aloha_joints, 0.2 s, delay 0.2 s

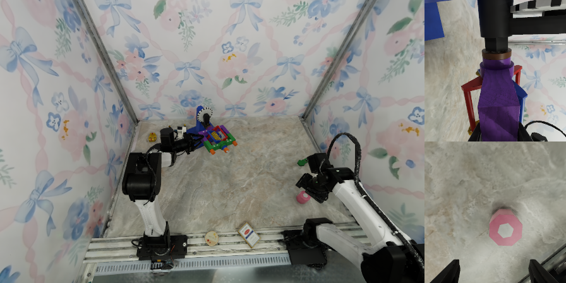R joints 1 54 42 -66 10 47, 171 -328 116, 21 -16 -96, -72 -69 -4, 65. L joints -3 109 55 34 56 -72, 447 139 162, 47 -86 -17, 8 -15 99, 28. Camera -123 113 859, 62 -3 -78, -5 -100 1
[-0.052, 1.901, 0.959, 0.597, 0.975, -1.264, 0.30, 0.021, 0.949, 0.736, -1.147, 0.168, 0.813, 0.69]

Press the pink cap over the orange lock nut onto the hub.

[-0.052, 1.901, 0.959, 0.597, 0.975, -1.264, 0.24, 0.020, 0.942, 0.744, -1.206, 0.194, 0.816, 0.70]
